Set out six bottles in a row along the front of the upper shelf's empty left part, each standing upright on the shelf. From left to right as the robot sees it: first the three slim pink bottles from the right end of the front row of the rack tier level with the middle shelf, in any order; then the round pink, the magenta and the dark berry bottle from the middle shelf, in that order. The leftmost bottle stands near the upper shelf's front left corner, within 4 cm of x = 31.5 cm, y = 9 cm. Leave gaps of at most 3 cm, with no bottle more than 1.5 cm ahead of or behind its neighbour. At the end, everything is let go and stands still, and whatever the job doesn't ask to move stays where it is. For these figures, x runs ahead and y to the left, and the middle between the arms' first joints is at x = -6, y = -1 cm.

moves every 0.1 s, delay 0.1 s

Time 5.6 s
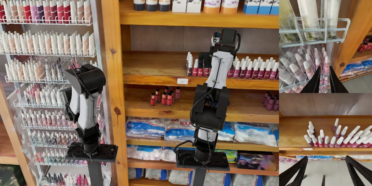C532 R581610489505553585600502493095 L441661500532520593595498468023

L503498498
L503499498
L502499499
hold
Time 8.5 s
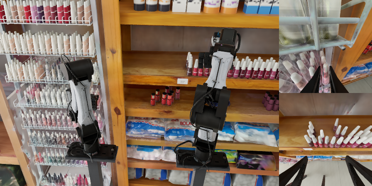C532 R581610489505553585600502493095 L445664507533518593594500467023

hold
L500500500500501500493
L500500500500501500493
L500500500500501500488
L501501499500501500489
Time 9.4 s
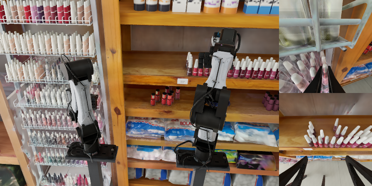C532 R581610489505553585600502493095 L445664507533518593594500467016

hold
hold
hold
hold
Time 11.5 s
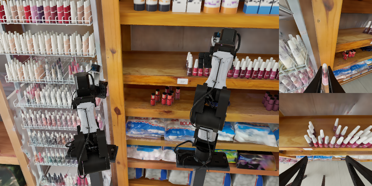C532 R581610489505553585600502493095 L462635492535516592594501465016

L496478503497481498490
L500470505501483499490
L499465508502483499490
L500465510503483499490
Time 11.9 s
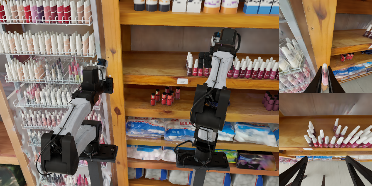C532 R581610489505553585600502493095 L468629491530519593595499470016

L500463510504484498490
L509455514505485498490
L519445517505487497490
L525442522506489496490
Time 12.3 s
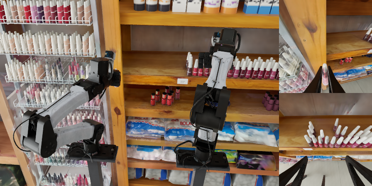C532 R581610489505553585600502493095 L478620494526522594596502473016

L523444524506490495490
L517454527507491494490
L516460530507494494490
L509469521506495494490
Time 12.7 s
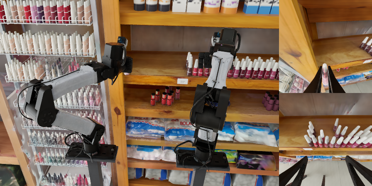C532 R581610489505553585600502493095 L488609502523521595597502476016

L508475526506496495490
L507479532506497495490
L504478527507497494490
L505484530506498495490
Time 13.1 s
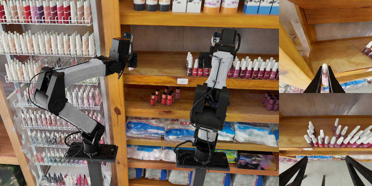C532 R581610489505553585600502493095 L492609512520522595598502479016

L505487529507499495490
L503486526507499495490
L501494519506499496490
L501496510507499496490
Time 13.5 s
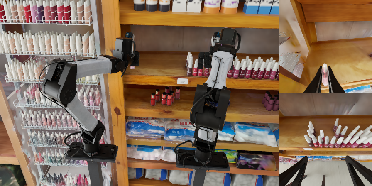C532 R581610489505553585600502493095 L493612519520522595598501479016

L500500508507498497490
L498505506505498498490
L497507505503498499490
L496503503503498499490
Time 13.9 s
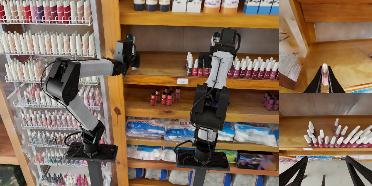C532 R581610489505553585600502493095 L494615521521520596598500479016

L496502503503498499490
L497504502502498500490
L497506502
L497506502
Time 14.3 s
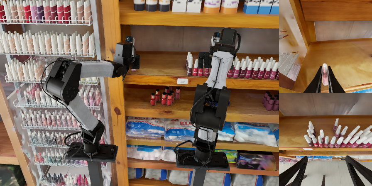C532 R581610489505553585600502493095 L494616521521520596598500479016

L496506502
L497503502
L497501502
L497501502
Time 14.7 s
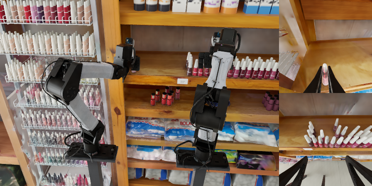C532 R581610489505553585600502493095 L494618521521519596598500479016

L496502502
L496502502
L496502501
L497501501
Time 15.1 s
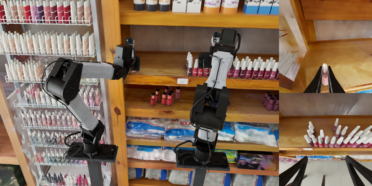C532 R581610489505553585600502493095 L494618521521518596598500479016

L498501501
L498501501
L498501501
L498501500
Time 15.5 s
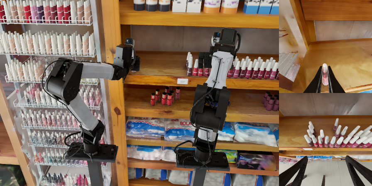C532 R581610489505553585600502493095 L494618521521517596598500479016

L498502500
L498501500
L498501500
hold
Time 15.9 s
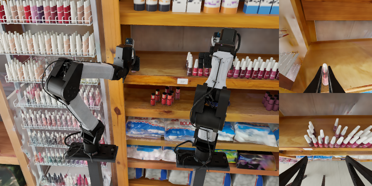C532 R581610489505553585600502493095 L493618521520517596598500480016

hold
hold
hold
L500501499499500501517
L500501499499500501517
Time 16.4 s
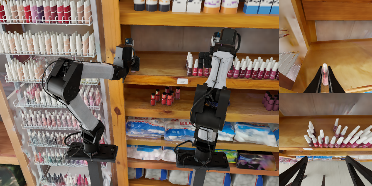C532 R581610489505553585600502493095 L493618521520517597598500480018

L500501499499500501514
hold
L501498500
L501497500
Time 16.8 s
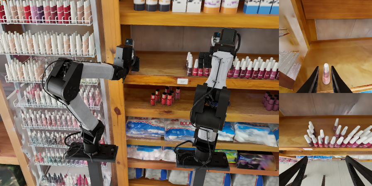C532 R581610489505553585600502493095 L493619521519519596598501480032

L501497500
L501497500
L501497500
L501497500
L501497500
L501497500
L500497500
L500497501
L500497501
L501497500
L501497500
L500497500
L500497501
L500498500
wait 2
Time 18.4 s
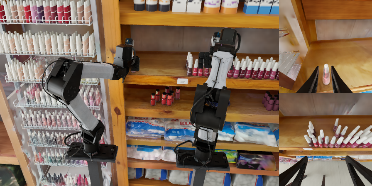C532 R581610489505553585600502493095 L493618521519518596598501480032

hold
L497503490499499500500
L493506480497498501500
L490507466497499501500
L488513457497500502500
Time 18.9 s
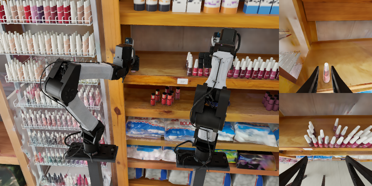C532 R581610489505553585600502493095 L492615517519517597598501481032

L489519466495500502500
L486528471494502503493
L482535473494504503493
L476545471494506503493
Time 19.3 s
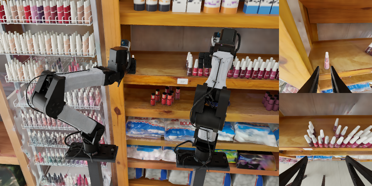C532 R581610489505553585600502493095 L488616507520516597598501479028

L475544473494508503500
L477542478495508503500
L480542479494509504500
L481543479495510503500
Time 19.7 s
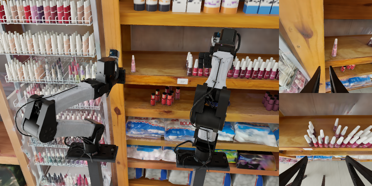C532 R581610489505553585600502493095 L476624498522515596598500478024

L484542481494510503500
L482540484496510503500
L481538487498511503500
L487533490498511502500
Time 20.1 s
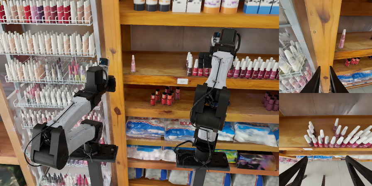C532 R581610489505553585600502493095 L465630495521514597598501479024

L491532493499514502500
L494530496501517503500
L494526498502514502500
L495523501503514502500
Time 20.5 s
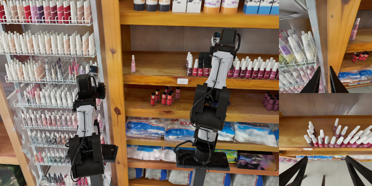C532 R581610489505553585600502493095 L451641494517515597598503482024

L497521505503514502500
L486524508503510503500
L492516505504508503500
L493511505506508504500
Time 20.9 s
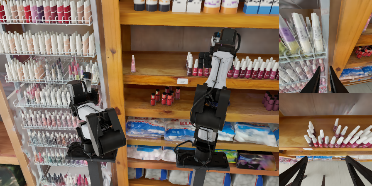C532 R581610489505553585600502493095 L444650497521520596598500478024

L492507505507508505500
L487512506505506504500
L489515504503505503500
L497505502506505504500
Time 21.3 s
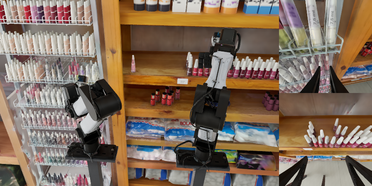C532 R581610489505553585600502493095 L439655499523520595597500477024

L500501500506505504500
L502503498504504502500
L502508497502504500500
L503509497501503499500
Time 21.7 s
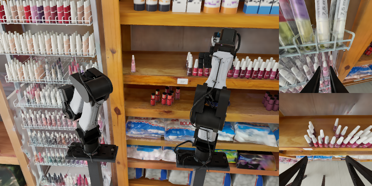C532 R581610489505553585600502493095 L436656501523518596597503476024

L503510497500503498500
L503509496500503498500
L503510496499503497500
L504509496499503497500
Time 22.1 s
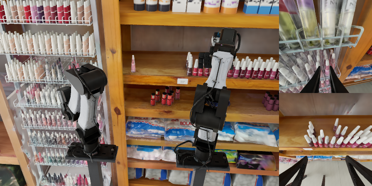C532 R581610489505553585600502493095 L434659501523518596597502477024

L506506496500503498500
L507504496500503499500
L507503496500503499500
L508504495500503498500
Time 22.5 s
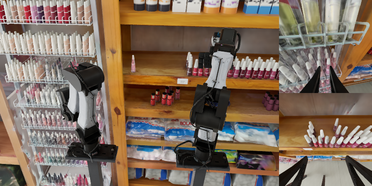C532 R581610489505553585600502493095 L434660502523518596597501477024

L508504495500503498500
L508504495500503498500
L507505495499503498500
L505504497499502498500
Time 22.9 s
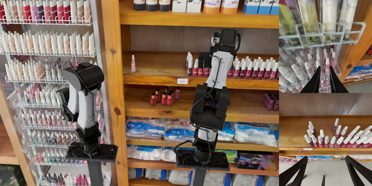C532 R581610489505553585600502493095 L435660501524517595597501475024

L503503498
L502503499
hold
hold
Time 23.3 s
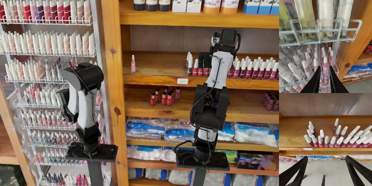C532 R581610489505553585600502493095 L436661500526518595597500474024

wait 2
L499498506501499501500
L498497512503498502500
L499499515503497502500
L498499516502497502500
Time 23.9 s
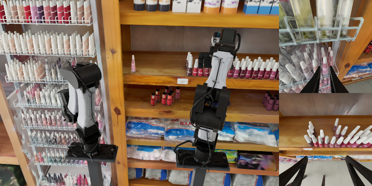C532 R581610489505553585600502493095 L437663502527518595596499473024

L496496515503496502500
L493494512503496502500
L494495511502497501500
L495496511502498501500
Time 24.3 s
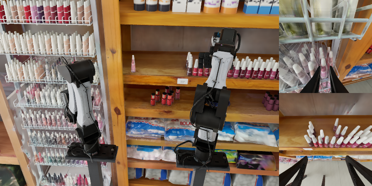C532 R581610489505553585600502493095 L438664504527518595596499473024

L498498511
L499501511500499500500
L497498509
L495495507
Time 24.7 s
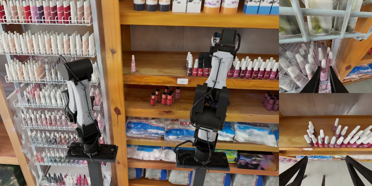C532 R581610489505553585600502493095 L439665506528519594596499471024

L494495506
L495496505
L495496505
L495496505
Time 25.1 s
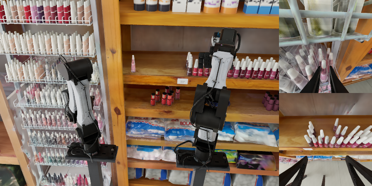C532 R581610489505553585600502493095 L439665506528518594596499472024

L496497504
L498498503
hold
hold
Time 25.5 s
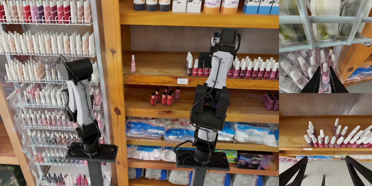C532 R581610489505553585600502493095 L438664507526518595596500473024

hold
hold
hold
L500499500500500500493
L500499500500500500493
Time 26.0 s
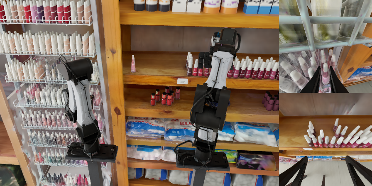C532 R581610489505553585600502493095 L438664508526518595596500474022

L500499500500500500487
L500500500500500500489
L500501499500500500490
L500501499500500500494
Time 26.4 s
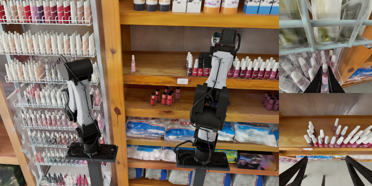C532 R581610489505553585600502493095 L438664508526518595597500474015

L500501499500500500494
L500501499500500500494
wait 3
L502498498497500498490
L503496497494500496490
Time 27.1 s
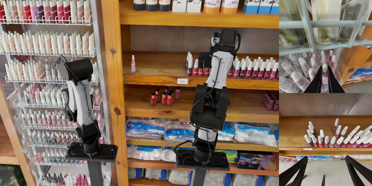C532 R581610489505553585600502493095 L438663508526518595597500474015

L503486497494501496490
L503482498495502496490
L503488494495503496490
L504497488494504496490
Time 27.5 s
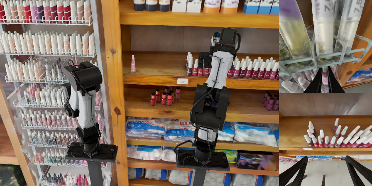C532 R581610489505553585600502493095 L438654507526516595596502473015

L501505476494504496490
L499505467496504496490
L500503467495500496490
L507504470493498494490
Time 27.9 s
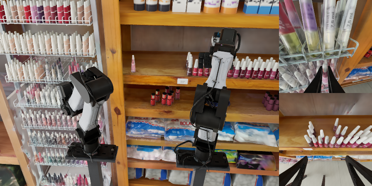C532 R581610489505553585600502493095 L433652500522517596597500477015

L522497479492498492490
L532493484491497491490
L541486488490496491490
L544480489489494491490
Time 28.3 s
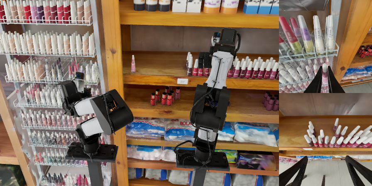C532 R581610489505553585600502493095 L441645495522516596597503477015

L533479492490492492490
L520486494491489493490
L508491497492487495490
L506487498495486498490
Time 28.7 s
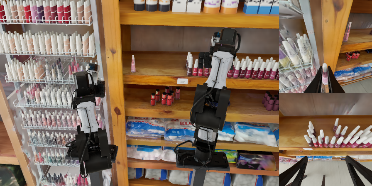C532 R581610489505553585600502493095 L459636493527518594596498473015

L508476500499488500490
L508469501502488500490
L506468504503487499490
L507469505502487499490
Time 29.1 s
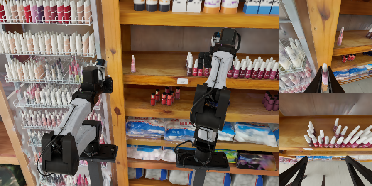C532 R581610489505553585600502493095 L468628492527518595596498473015

L516463508502486499490
L525453511504486499490
L533448514504487498490
L533446517505487497490
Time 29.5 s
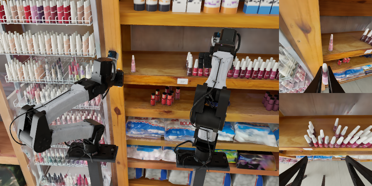C532 R581610489505553585600502493095 L481621493527521594596500472015

L527451518505488496490
L523456516505491495490
L513467511505493495490
L514472515504496496490
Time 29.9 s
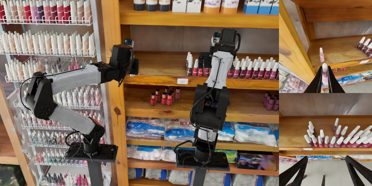C532 R581610489505553585600502493095 L495610499522520595597502477015

L517473521504498496490
L514477518503499497490
L513481524504499497490
L511486529503500497490
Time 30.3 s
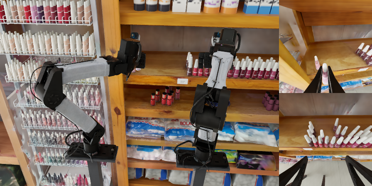C532 R581610489505553585600502493095 L500607505521519596598501478015

L508484524504500497490
L509489527504501497490
L508493527504502498490
L506492524504501498490
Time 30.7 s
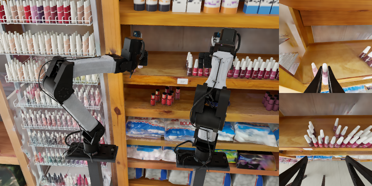C532 R581610489505553585600502493095 L502608513519519596598500480015

L504499517504501499490
L504501509504501498490
L502504507504501498490
L501509505
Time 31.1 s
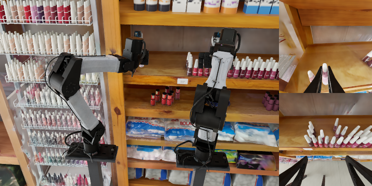C532 R581610489505553585600502493095 L504609519519517597598498481015

L499512503
L499509501
L499508501501500501490
L499508501
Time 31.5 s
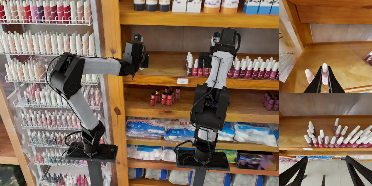C532 R581610489505553585600502493095 L504614520519517597598498481015

L499508501
L499510501500500502490
L499510501
L499507501
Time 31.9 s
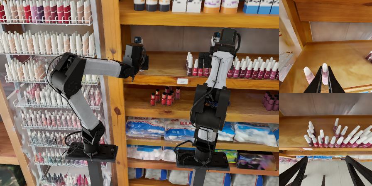C532 R581610489505553585600502493095 L504616520519517597598498481015

L499504500
L499502500
hold
hold
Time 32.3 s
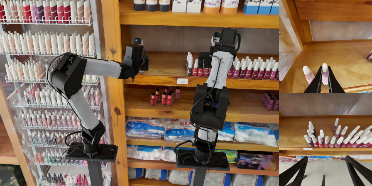C532 R581610489505553585600502493095 L504617520519517597598498481015

L499502500
hold
hold
hold
